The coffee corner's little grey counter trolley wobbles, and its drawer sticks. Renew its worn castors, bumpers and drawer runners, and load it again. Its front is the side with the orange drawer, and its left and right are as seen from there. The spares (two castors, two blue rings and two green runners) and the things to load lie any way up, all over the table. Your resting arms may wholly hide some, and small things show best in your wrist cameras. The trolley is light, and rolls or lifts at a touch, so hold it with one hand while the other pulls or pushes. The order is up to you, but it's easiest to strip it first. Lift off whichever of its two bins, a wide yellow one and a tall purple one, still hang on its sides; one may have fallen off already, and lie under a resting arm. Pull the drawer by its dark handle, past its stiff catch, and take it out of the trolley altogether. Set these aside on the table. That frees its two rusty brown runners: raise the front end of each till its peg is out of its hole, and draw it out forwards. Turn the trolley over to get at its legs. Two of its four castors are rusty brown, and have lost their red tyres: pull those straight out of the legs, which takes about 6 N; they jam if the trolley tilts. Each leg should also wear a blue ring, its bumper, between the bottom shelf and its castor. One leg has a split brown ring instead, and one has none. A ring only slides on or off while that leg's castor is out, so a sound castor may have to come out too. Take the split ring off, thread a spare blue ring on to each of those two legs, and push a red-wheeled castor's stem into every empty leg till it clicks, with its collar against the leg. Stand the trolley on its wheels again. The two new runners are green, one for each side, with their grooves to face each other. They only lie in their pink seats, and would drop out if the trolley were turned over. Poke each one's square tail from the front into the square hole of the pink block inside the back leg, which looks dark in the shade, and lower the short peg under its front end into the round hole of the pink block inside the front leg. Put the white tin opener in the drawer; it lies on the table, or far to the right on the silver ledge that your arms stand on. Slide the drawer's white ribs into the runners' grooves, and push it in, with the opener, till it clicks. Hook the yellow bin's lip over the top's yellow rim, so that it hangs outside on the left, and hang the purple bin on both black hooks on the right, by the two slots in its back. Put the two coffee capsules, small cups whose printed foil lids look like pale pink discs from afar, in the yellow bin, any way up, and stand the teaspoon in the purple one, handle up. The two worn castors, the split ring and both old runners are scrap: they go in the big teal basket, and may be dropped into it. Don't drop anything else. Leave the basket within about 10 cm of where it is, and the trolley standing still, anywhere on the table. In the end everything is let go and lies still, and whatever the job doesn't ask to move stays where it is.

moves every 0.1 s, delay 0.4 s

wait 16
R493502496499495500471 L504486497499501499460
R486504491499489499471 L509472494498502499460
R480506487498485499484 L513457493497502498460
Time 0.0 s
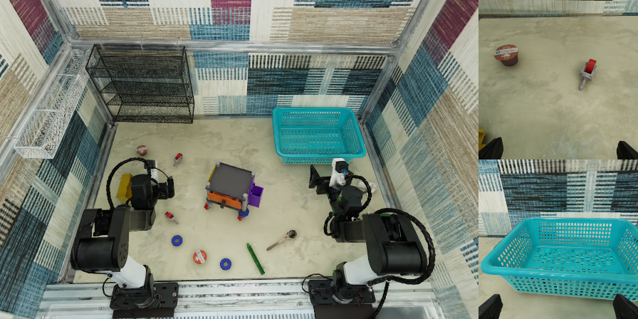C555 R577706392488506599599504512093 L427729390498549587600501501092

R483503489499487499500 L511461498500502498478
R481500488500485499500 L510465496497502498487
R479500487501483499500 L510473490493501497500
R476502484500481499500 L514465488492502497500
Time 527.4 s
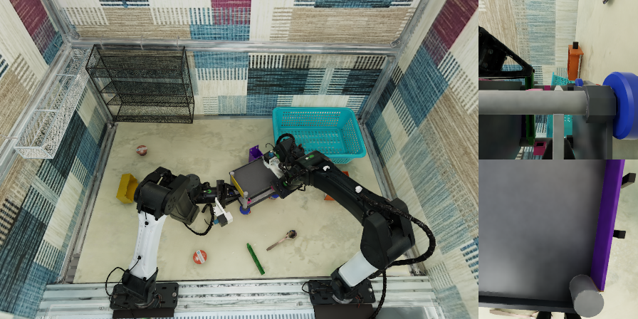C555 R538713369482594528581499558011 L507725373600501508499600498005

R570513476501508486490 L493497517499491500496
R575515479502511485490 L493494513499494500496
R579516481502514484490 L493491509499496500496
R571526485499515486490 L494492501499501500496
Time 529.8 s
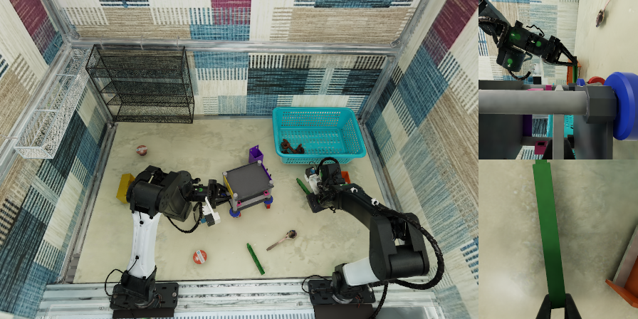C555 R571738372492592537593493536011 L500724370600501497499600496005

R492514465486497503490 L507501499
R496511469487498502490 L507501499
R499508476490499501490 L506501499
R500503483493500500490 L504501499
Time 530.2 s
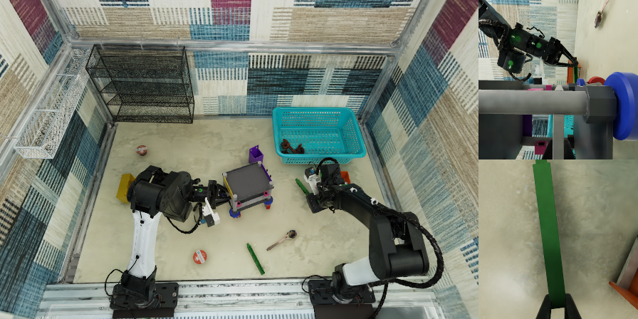C555 R570739371490593535593496537011 L500725370600501496499600497005

R501502489495500499490 L503501498
R501500493 L502501498
R502500495 L501501499
R502500496
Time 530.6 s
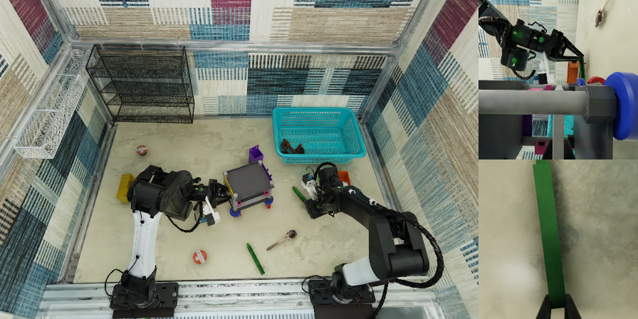C555 R568741365487595527592501539011 L500724370600501495499600497005

R502500498
R501501499
R501501499
hold
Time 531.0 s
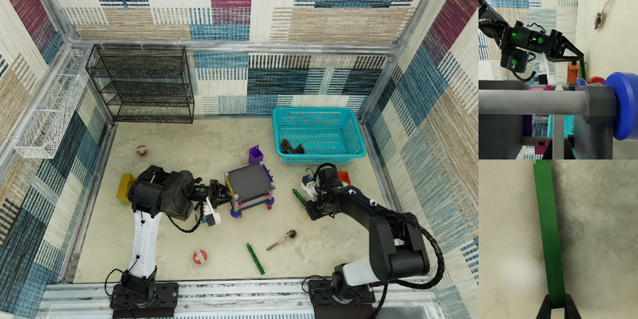C555 R568741364487596526592502539011 L501725370600501494499600497005

R501501499500500499519
R501500500500500499519
R501500501500500499516
R501499505
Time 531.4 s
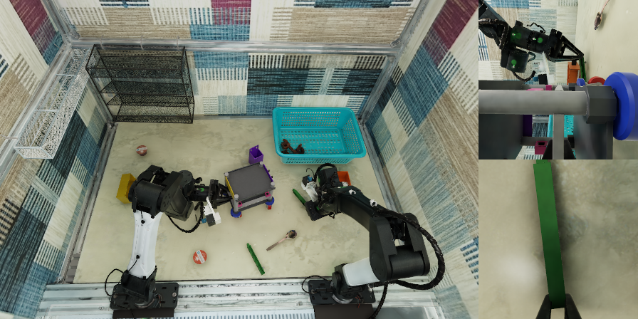C555 R568741364487596526592502539011 L501725370600501494499600497005

R501498507
R500498507
R500498506
R500498506
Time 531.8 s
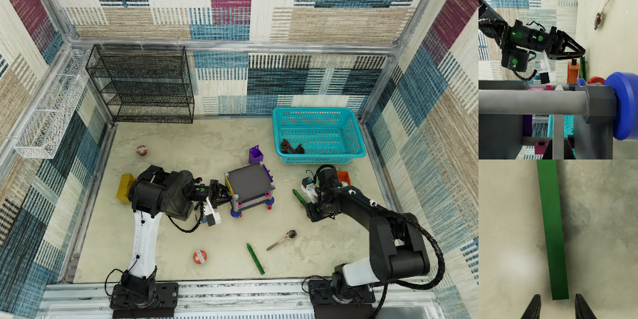C555 R569742362488597522592502539029 L501725370600501494499600497005

R500499505
R500499504
R500499502
hold
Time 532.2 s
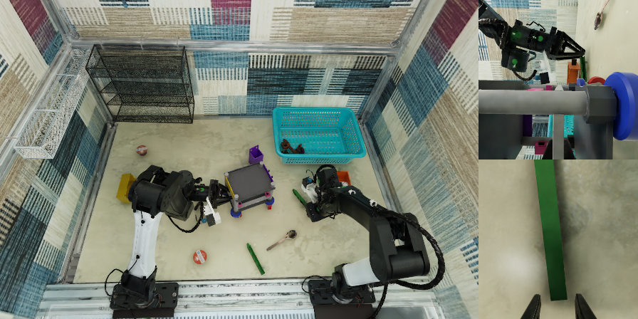C555 R569742362489597523592501539029 L501725370600501494499600497005

hold
hold
R501500501506499503500
R501499501511498505500
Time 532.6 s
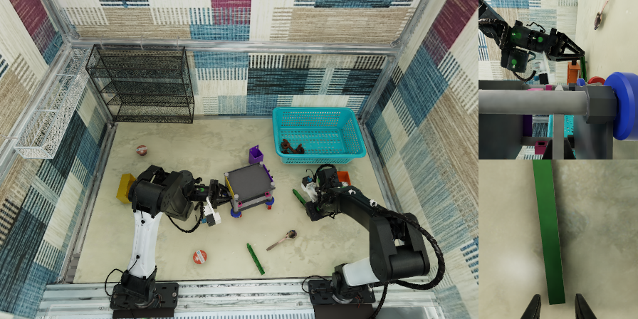C555 R569741363488596525592501539029 L501725370600501494499600498005

R500500499515496507500
R498498499518494509500
R495496503520493510500
R494495505521492511500
R493494506521491511500
R492493507522491511500
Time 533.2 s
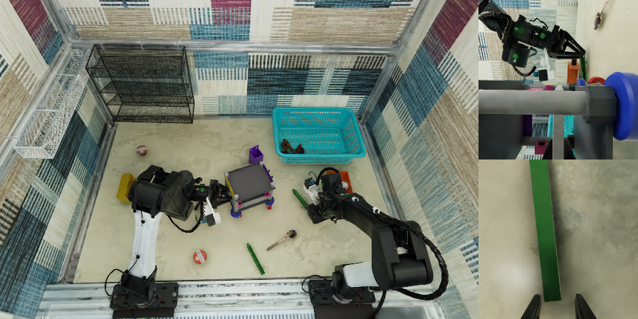C555 R570742362485593534592500540029 L501725370600501494499600498005

R491492506517492508500
R491491507512494506500
R492490507509495504500
R494493504506496503500
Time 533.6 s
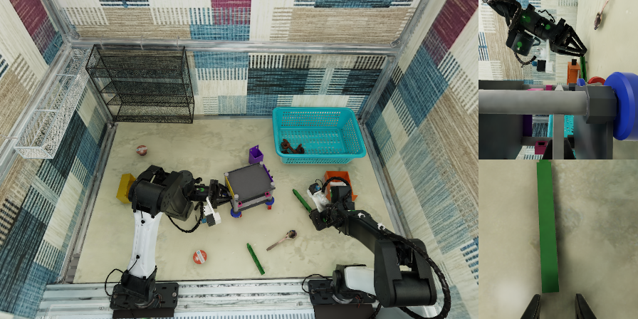C555 R571743362476584549590501544029 L501725370600501494499600498005

R495496501504497503500
R496497500503498503500
R497498499502498502500
R498499499
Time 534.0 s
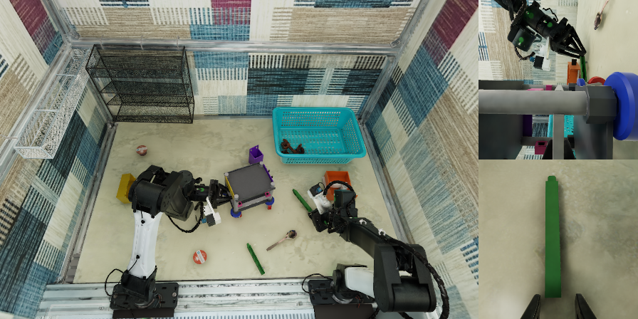C555 R569742363472579554588499547029 L501725370600501494499600498005

hold
hold
hold
hold
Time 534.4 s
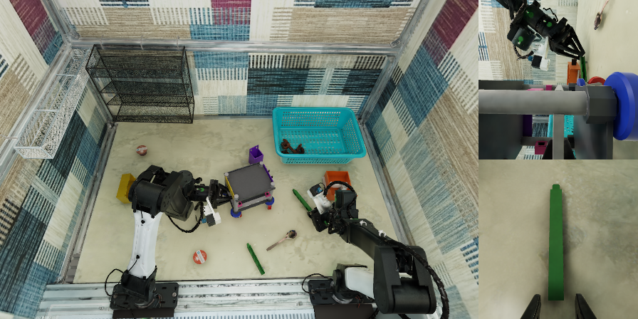C555 R569741364469577556587500549029 L501725370600501494499600498005

hold
R498502501
R497502503
R497502503
R498503502
R498503501
R498503501
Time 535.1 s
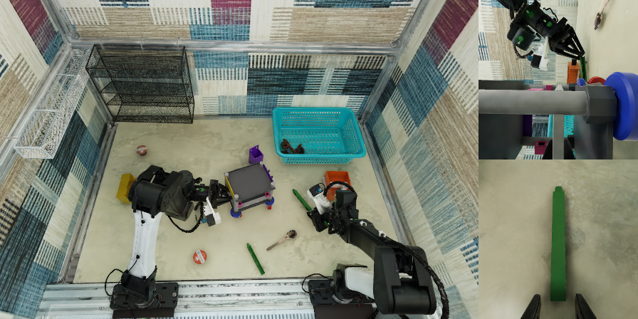C555 R568741364468576556587500549029 L501725370600501494499600497005

R499503500
R499503500
R500503500
hold
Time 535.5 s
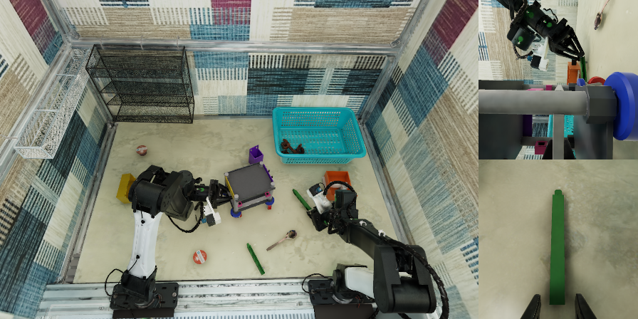C555 R568741364468576557587500549029 L501725370600501494499600497005

R501500501
R501499502
hold
hold
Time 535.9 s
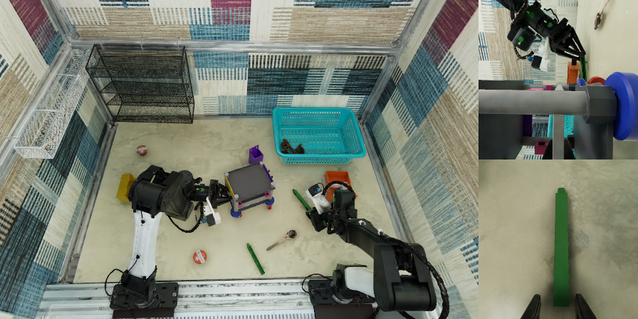C555 R567742364468577555587501549029 L501725370600501494499600497005

hold
hold
hold
hold
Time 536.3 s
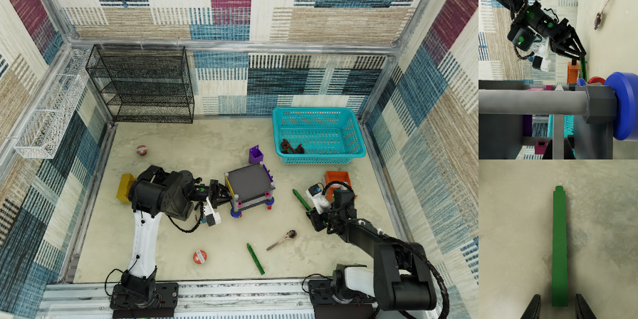C555 R568742364469577555588500548029 L501725370600501494499600497005

R500499501501499500471
R500499501501499500471
R500499501501499500488
R500498501501500500490
R500498501501500500490
R500499501501500500490
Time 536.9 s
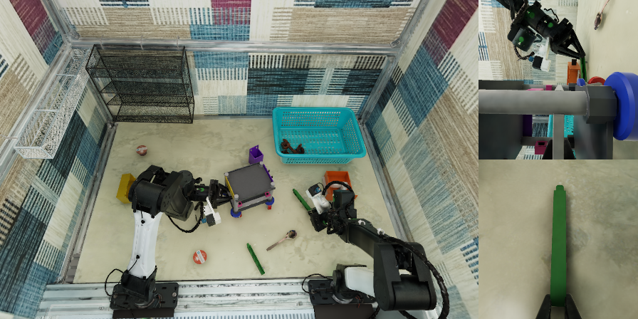C555 R568742364469577555587500548011 L501725370600501494499600497005

hold
hold
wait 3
R500488499
R500476498
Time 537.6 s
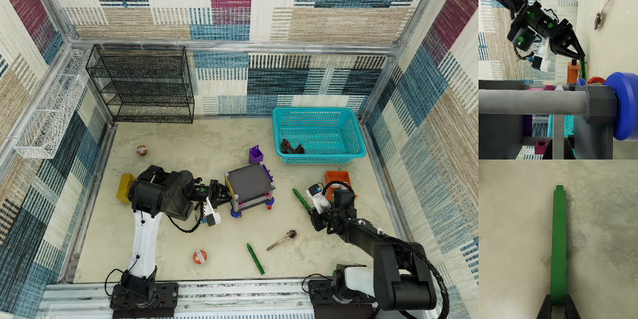C555 R568742364469577556587500548011 L501725370600501494499600497005

R494466486500498499490
R487463472499497498490
R481469453495497496490
R481475442492498494490
R484477439490500493490
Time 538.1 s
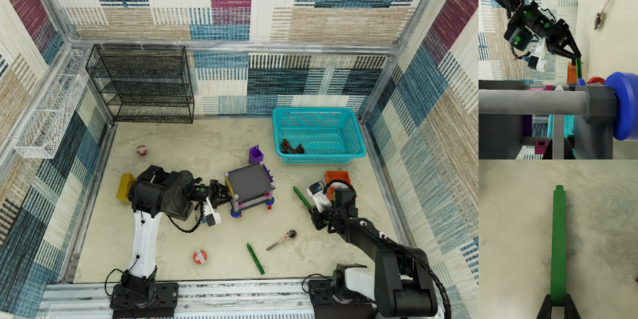C555 R567734366469574559587498549011 L501725370600501494499600497005

R488478439490503492490
R489480442489506490490
R489480447490509489490
R489488465490516489490
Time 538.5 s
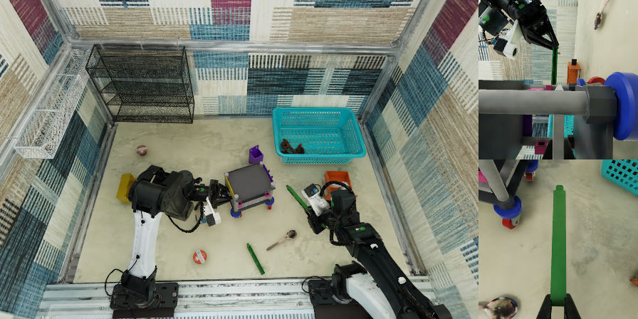C555 R557719353463571560581492558011 L501725370600501494499600497005

R489494485492523490490
R491498501494527491490
R491503515498526496490
R491503523501524502490
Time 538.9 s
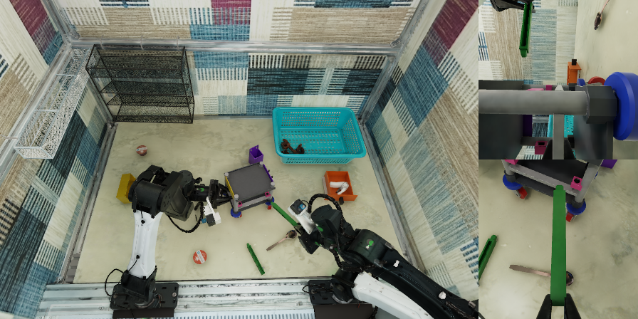C555 R543709333459576550572493569011 L501725370600501494499600497005

R492503526503520504490
R490501525504517505490
R491499521504513504490
R492497519505511505490
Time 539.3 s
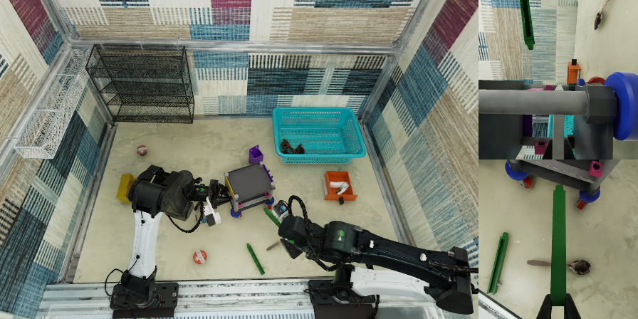C555 R538712333477584550583490555011 L501725370600501494499600497005

R494496519505510505490
R496496518505509505490
R498498516505508503490
R499500515505508503490
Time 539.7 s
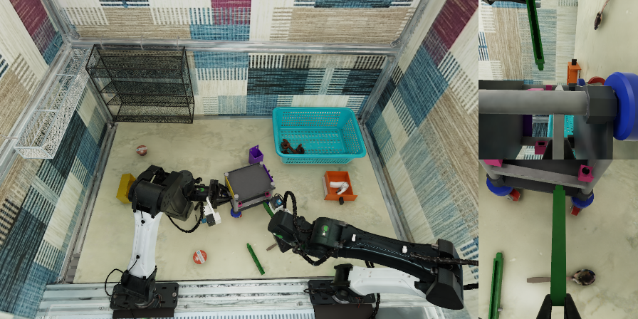C555 R534714338480583552589493545011 L501725370600501494499600497005

R500502514505508502490
R502503514504508501490
R505504511503507499490
R507505508502506498490
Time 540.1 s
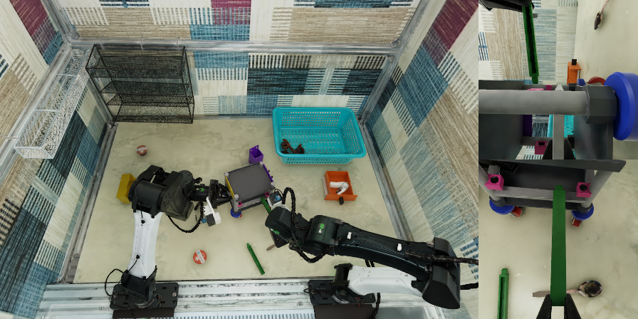C555 R531713341478580555591497541011 L501725370600501494499600497005

R508505506502505498490
R508504505502504497490
R509505505502504497490
R509505505502504497490
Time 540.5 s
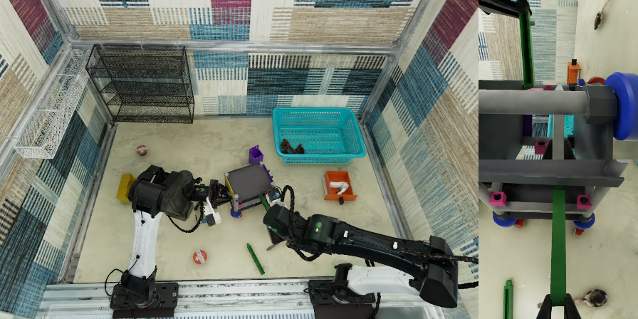C555 R530713343477579557592499538011 L501725370600501494499600497005

R509506504501504497490
R506504502501503498490
R503502501
R502501500
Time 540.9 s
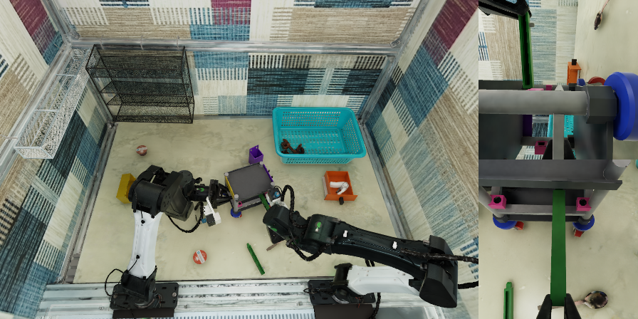C555 R530713344478578558593499537011 L501725370600501494499600497005

hold
hold
hold
hold
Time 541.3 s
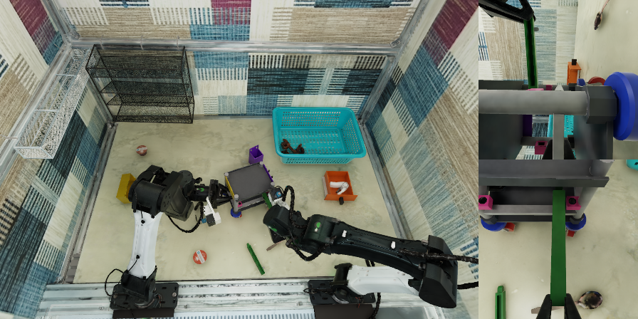C555 R532714345481578560594497534011 L501725370600501494499600497005

R500499510498500501490
R500498520496500502490
R497498528495499503490
R489495527495496504490
R489492521497496503490 L500500498
R489492519499496502490 L500500497
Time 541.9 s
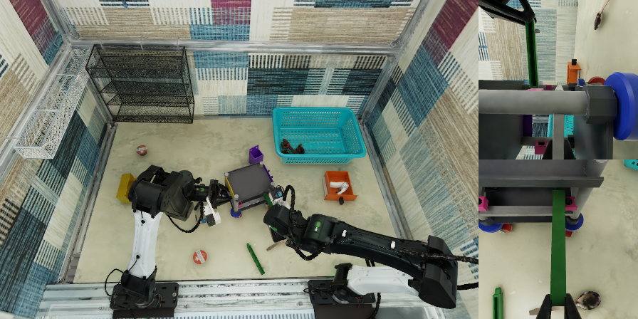C555 R534715347484579560595496530011 L501725370600501494499600497005

R490492517500496502490 L500500497
R490492517500497502490 L500500497
R491492515500497502490 L500500497
R492492512500498502490 L500500497
